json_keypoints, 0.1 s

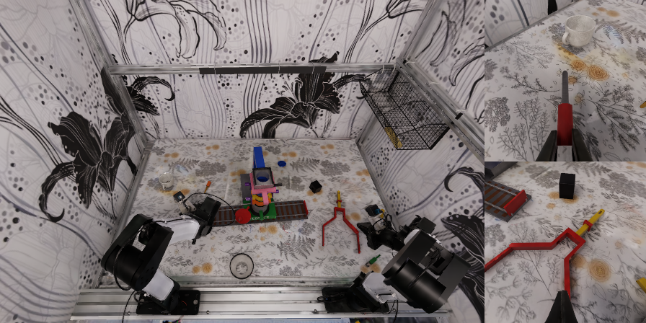R 234 -386 69, 67 39 -63, 51 -86 2, 0. L 310 293 60, 61 55 -57, 67 -74 0, 14. Camera -129 58 897, 64 0 -77, -1 -100 -1
{"right": {"points": [152.7, -431.9, 144.0, 228.6, -376.9, 68.4, 238.8, -394.1, 68.7]}, "left": {"points": [237.2, 226.2, 128.3, 321.9, 279.8, 60.1, 298.7, 305.3, 60.0]}}

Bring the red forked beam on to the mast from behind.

{"right": {"points": [152.7, -431.9, 144.0, 223.8, -368.7, 68.2, 243.6, -402.3, 68.8]}, "left": {"points": [237.0, 226.3, 128.1, 316.8, 285.3, 59.8, 303.3, 300.1, 59.8]}}
